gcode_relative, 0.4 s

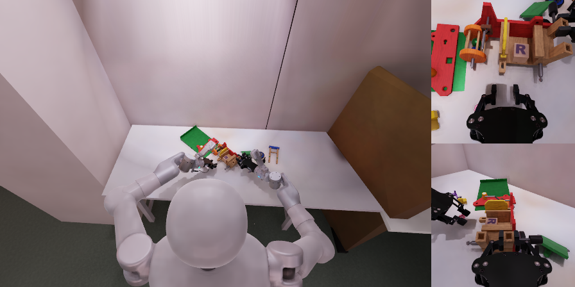R 604 -131 80, 70 69 -22, 70 -71 -1, 18. L 587 27 50, 51 -48 -72, -67 -74 3, 31. Camera -122 -31 1109, 63 4 -78, 4 -100 -1

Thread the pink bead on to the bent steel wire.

T1 G91 G1 X0.0 Y0.0 Z0.0 A0.0 B0.0 C0.0 S3.7
T2 G91 G1 X-0.6 Y33.1 Z3.0 A10.4 B10.7 C3.4 S28.2
